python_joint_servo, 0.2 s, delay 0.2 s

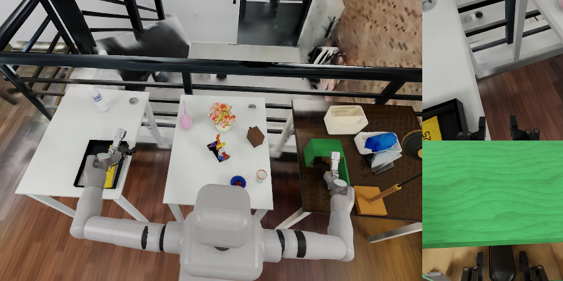R joints 8 56 -15 -60 53 11 17, 511 -585 22, 84 -3 -55, -3 -100 1, 47. L joints -22 77 35 -71 -60 22 -27, 522 527 89, 72 -15 -68, -28 -96 -8, 32. Camera -130 26 1279, 52 3 -85, 5 -100 0
right.servo_j([0.136, 0.977, -0.258, -1.041, 0.925, 0.200, 0.301])
right.gripper.move(0.047)
left.servo_j([-0.388, 1.342, 0.606, -1.235, -1.039, 0.385, -0.467])
left.gripper.move(0.032)

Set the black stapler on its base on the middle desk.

right.servo_j([0.193, 0.955, -0.282, -0.999, 0.906, 0.207, 0.312])
right.gripper.move(0.044)
left.servo_j([-0.409, 1.202, 0.556, -1.368, -0.887, 0.467, -0.492])
left.gripper.move(0.030)
